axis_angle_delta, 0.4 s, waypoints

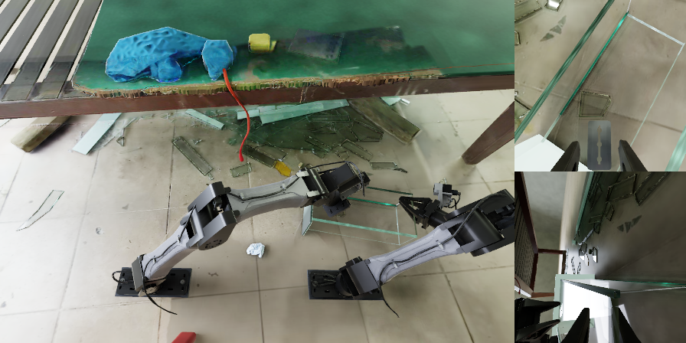R 247 -496 106, 69 64 -34, -8 -40 -91, 23. L 233 -274 136, 21 -51 -84, -92 -39 0, 37. Camera -90 -29 898, 49 1 -87, 1 -100 0

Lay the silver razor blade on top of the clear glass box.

right position: 0.0 -0.2 -0.7; rotation: -0.93 -0.25 0.29 1.9; gripper: 6.1
left position: -0.4 1.2 5.2; rotation: 0.04 1.00 -0.07 0.2; gripper: 3.8
